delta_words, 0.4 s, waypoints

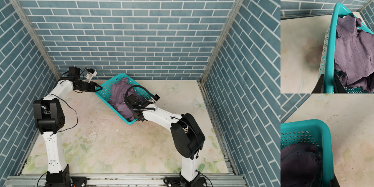R 54 760 518, 31 71 64, 71 28 -65, 15. L -265 737 668, 70 60 38, 71 -51 -49, 18. Camera 880, 1 76 65, 100 -1 0

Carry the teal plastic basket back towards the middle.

R right 11 down 18 near 9 tipaway 2 cw 2 tipright 7 close 15 L right 8 down 36 away 3 tipaway 1 cw 3 tipright 3 close 18
